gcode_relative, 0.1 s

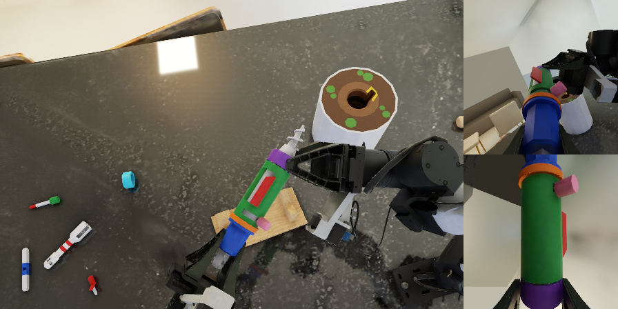R 195 -77 312, 20 93 30, -49 -17 85, 40. L 114 32 282, 63 -73 25, -62 -68 -39, 30. Camera 5 8 844, 39 -2 -92, -24 -97 -8

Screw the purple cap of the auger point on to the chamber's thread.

T1 G91 G1 X1.3 Y-0.9 Z0.3 A0.2 B0.2 C-0.4 S0.0
T2 G91 G1 X-0.1 Y0.2 Z-0.4 A2.7 B-3.1 C1.0 S0.0
